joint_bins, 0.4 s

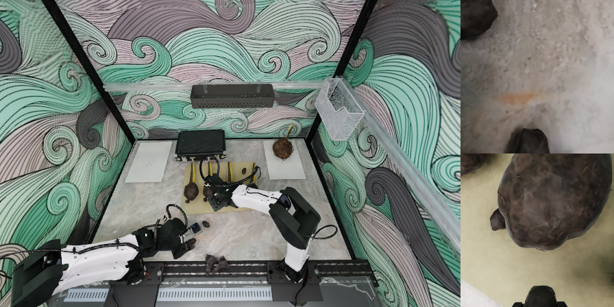R joints 49 102 64 -25 5 11, 284 1 68, 37 29 -88, 60 -80 -1, 19. L joints -56 59 14 -14 4 4, 114 114 15, 23 -46 -86, -88 -48 2, 46. Camera -128 -67 880, 65 0 -76, -1 -100 -1

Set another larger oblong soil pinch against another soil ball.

128 128 128 128 128 128 39 128 129 128 128 128 128 79
